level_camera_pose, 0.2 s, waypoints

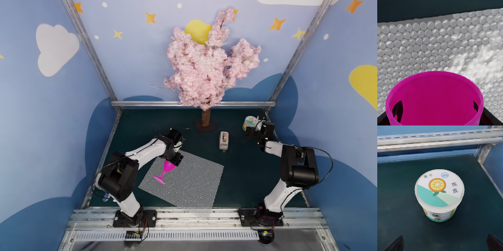R 435 775 605, 13 53 84, 99 -4 -13, 95. L -81 816 410, 10 98 15, 87 -1 -50, 80. Camera 874, 1 77 63, 100 -1 0
R609694401513553584599496487095 L480704353510598515587499450080

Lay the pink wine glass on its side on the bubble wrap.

R608695401512553584599497487095 L478705351508599513587500451039
